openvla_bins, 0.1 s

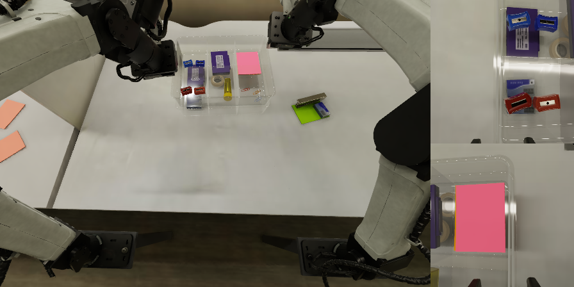R 166 -273 522, -13 -8 99, 99 2 13, 32. L -128 -193 496, 11 -10 99, 99 -9 -12, 29. Camera 544, -1 -40 -91

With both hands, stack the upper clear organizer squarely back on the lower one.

128 128 128 128 128 128 87 128 128 128 128 128 128 82
